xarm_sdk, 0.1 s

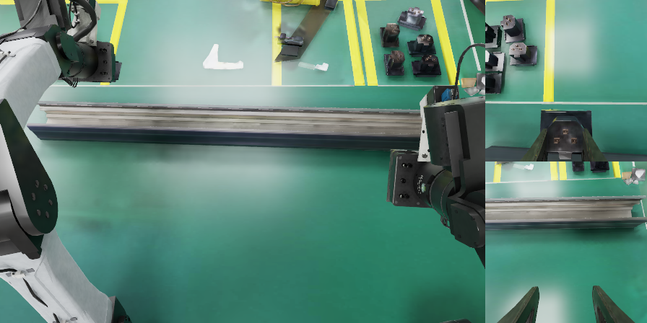R 248 -200 167, 58 -4 -82, -4 -100 1, 55. L 490 327 106, 59 4 -81, -1 -100 -5, 32. Camera -5 1 699, 44 7 -89, 4 -100 -6
right.set_servo_cartesian([247.7, -200.3, 167.1, 179.1, -35.2, -2.0])
right.set_gripper_position(503)
left.set_servo_cartesian([490.4, 327.3, 106.4, -176.6, -35.8, -2.4])
left.set_gripper_position(291)

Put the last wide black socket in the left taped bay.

right.set_gripper_position(501)
left.set_servo_cartesian([515.7, 354.2, 101.4, -177.0, -36.3, -3.1])
left.set_gripper_position(0)
